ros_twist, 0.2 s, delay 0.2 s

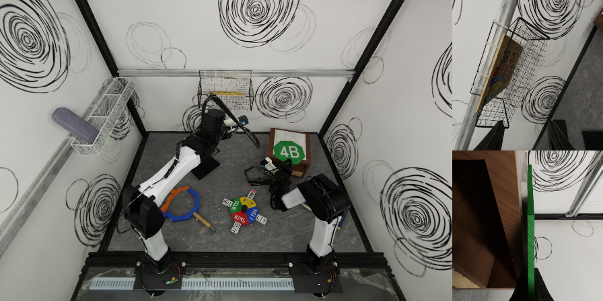R 419 -262 141, 86 -51 0, 0 0 100, 4. L 472 55 364, 92 -25 -29, -37 -37 -85, 49. Camera -137 52 894, 64 -1 -77, 0 -100 1

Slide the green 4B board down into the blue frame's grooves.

right_twist: {linear: {x: -0.034, y: 0.046, z: 0.138}, angular: {x: 0.11, y: -0.13, z: 0.32}}
right_gripper: {position: 0.000}
left_twist: {linear: {x: -0.047, y: -0.006, z: -0.018}, angular: {x: -0.77, y: 0.80, z: -0.02}}
left_gripper: {position: 0.050}
